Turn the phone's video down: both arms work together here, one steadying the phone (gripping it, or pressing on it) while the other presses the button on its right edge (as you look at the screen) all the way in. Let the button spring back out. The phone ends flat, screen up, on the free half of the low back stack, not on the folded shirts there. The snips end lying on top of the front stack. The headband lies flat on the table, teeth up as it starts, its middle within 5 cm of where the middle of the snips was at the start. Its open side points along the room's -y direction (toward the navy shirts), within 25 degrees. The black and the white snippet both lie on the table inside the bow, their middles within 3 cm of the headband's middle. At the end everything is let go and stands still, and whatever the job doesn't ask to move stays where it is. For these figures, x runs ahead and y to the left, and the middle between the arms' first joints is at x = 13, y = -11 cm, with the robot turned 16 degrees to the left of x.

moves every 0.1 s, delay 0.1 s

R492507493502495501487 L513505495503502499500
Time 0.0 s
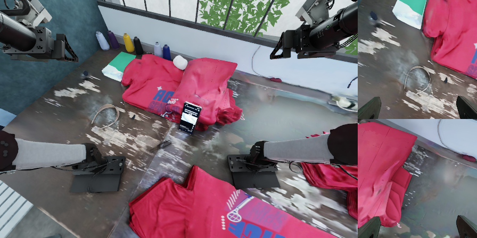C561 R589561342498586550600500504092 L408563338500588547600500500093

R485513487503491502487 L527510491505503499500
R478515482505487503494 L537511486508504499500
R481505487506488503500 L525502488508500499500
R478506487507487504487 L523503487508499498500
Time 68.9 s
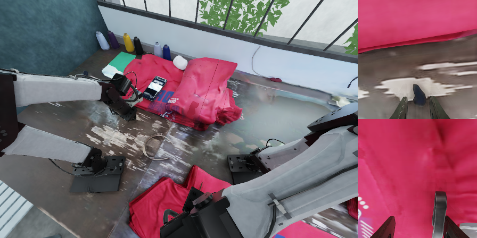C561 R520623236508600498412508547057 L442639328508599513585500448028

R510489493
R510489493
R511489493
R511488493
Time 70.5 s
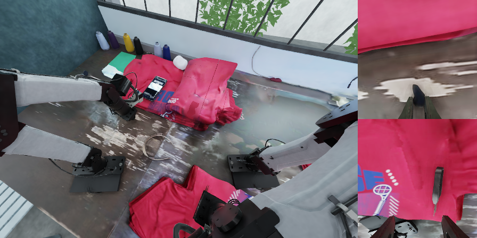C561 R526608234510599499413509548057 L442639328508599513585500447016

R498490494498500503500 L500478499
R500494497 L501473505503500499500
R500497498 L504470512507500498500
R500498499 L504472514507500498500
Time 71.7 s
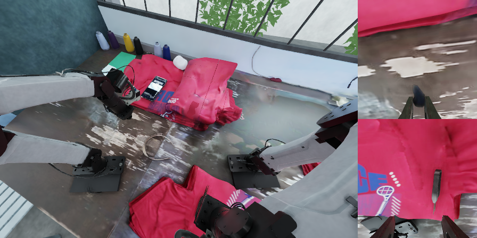C561 R526606232507600498413508548057 L441632324507599509584499446016

L503485510505500498500
L503485510505500498500
L503487509505500498500
L501492505
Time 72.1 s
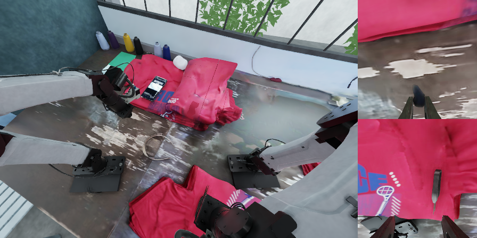C561 R526606232507600498413508548057 L442629326508599512584500446016

L500497501
hold
hold
L505491496500507500500
L510482491500515500500
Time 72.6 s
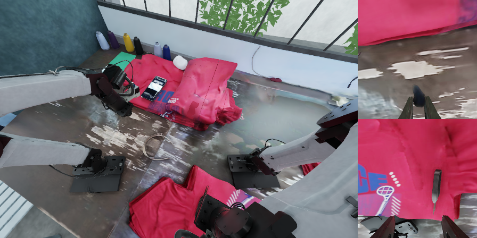C561 R526606232507600498413508548057 L442627326508599513584500446016

L521481485501520500500
L531485479502521499500
L532491474501519499500
L532497472500517499500
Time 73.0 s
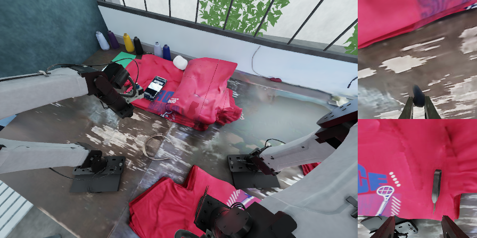C561 R526606232507600498413508548057 L447622321510599512573501432016

L532501470499516499500
L531505468498515500500
L530510466498514501500
L528514465498513501500
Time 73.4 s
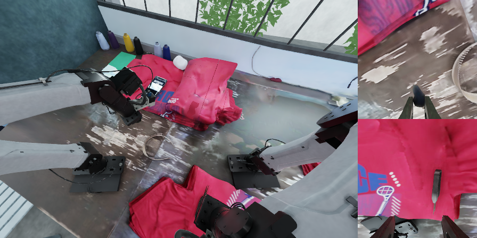C561 R526606232507600498413508548057 L459620313514598511557502418016

L526517465498512502500
L524522465497513502500
L523526466497515503500
L515527472496512505500
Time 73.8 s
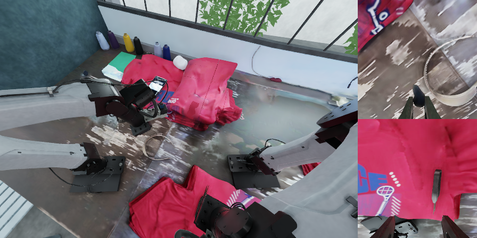C561 R526606232507600498413508548057 L471621303519598510540501408016

L510530474496514506500
L510532475497517505500
L506535477497522505500
L501536480498525506500
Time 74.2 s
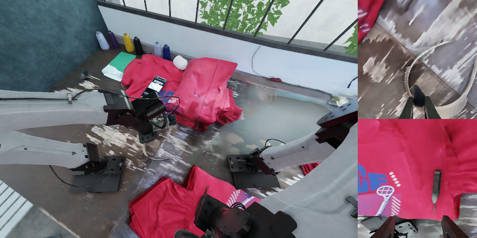C561 R526606232507600498413508548057 L478626297520598507525502403016

L496534485498524506500
L494531485497523505500
L492528486496517505500
L492526487496511504500
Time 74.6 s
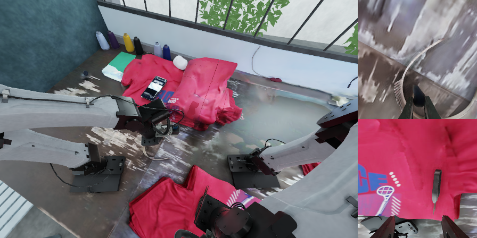C561 R526606232507600498413508548057 L479632296519598505504504400016

L492521488495506504500
L491518487495504504500
L492516487495503504500
L492515488495502504500
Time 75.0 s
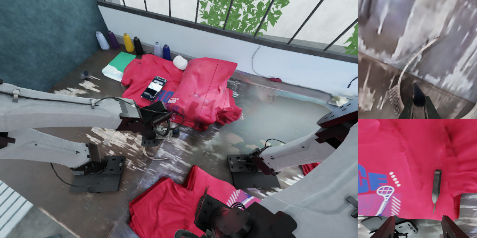C561 R526606232507600498413508548057 L479634296518598504498504400016

L492515488495502503500
L492515488496502503500
L493511490496502503509
L497506494498501502509
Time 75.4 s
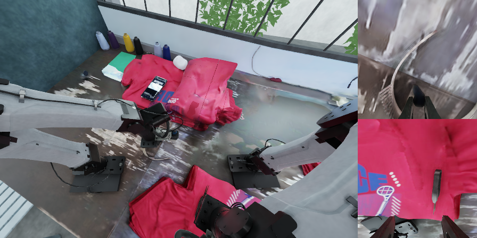C561 R526606232507600498413508548057 L478637294516599501498502400017

L500502497499501500505
L500501498
L500494499
L500486499
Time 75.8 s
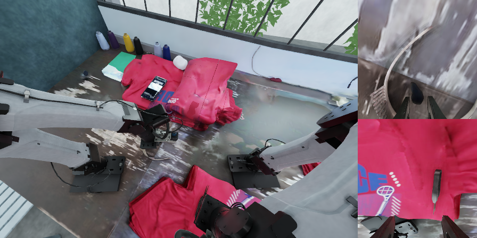C561 R526606232507600498413508548057 L477638293516599500497500400023

L501472500500500500507
L506457503502500497507
L515460508504500493500
L516471508504500492500
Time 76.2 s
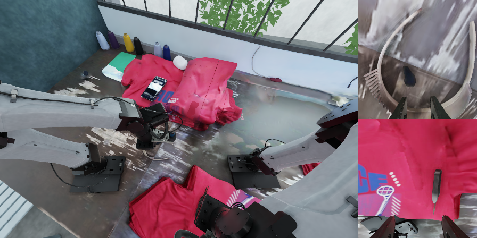C561 R526606232507600498413508548057 L474633291510599497497497400030

L510484505503500495500
L508487504502500496500
L508487504502500496500
L507487504502500497500
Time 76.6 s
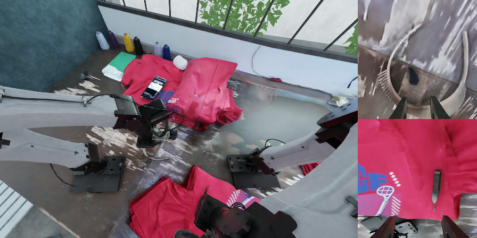C561 R526606232507600498413508548057 L475631292513599498497498400030

L507488504502500497500
L505492503502500497500
L502496502
hold
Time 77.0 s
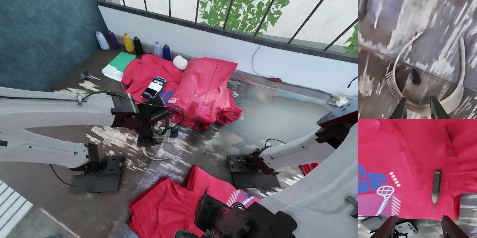C561 R526606232507600498413508548057 L477628293516599499497500400030

hold
hold
R493511503 L498495511500496497513
R486523507 L495490521500492494513
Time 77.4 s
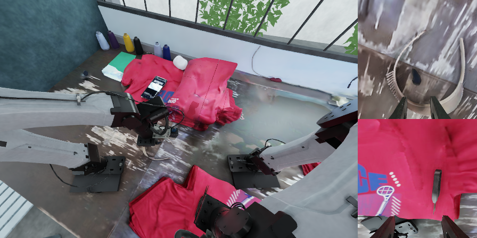C561 R526606232507600498413507548057 L477628293516599500497500400033

R488529508 L491488532501490492519
R496535512503500496500 L487489538501490492514
R501535510504499495500 L487493537500492493506
R502532509504500495500 L483494535500494492513
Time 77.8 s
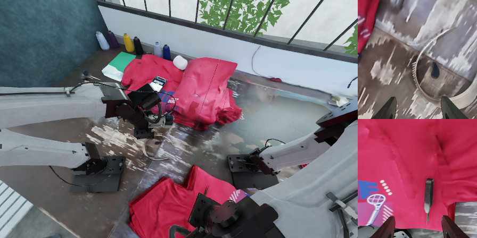C561 R522610232503600495412505547057 L473624303522598503509501400055

R503529509504500495500 L480495534501495492513
R504528509504501495500 L477496533501495491506
R504526509504501495500 L474497530501496491509
R505524508504501495500 L471498527501496492508
